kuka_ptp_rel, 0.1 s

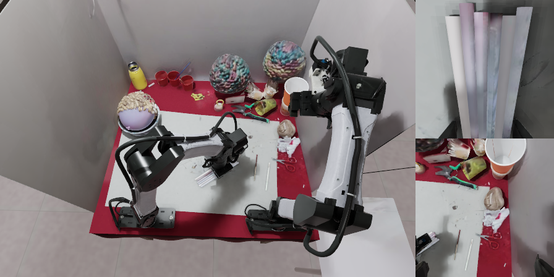R joints -13 77 99 -85 -6 -12, 270 -274 319, 48 0 -88, 1 -100 0, 92. L joints -54 107 64 -48 0 1, 186 -20 14, 0 1 -100, -82 -58 0, 48. Camera -129 0 877, 47 2 -89, 2 -100 -1

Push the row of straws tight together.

R: PTP_REL {A1 0.88, A2 -0.50, A3 -1.47, A4 0.33, A5 0.78, A6 1.08}
R: GRIP(80.8)
L: PTP_REL {A1 -0.08, A2 -0.63, A3 0.80, A4 -1.07, A5 -0.07, A6 -0.14}
L: GRIP(56.2)
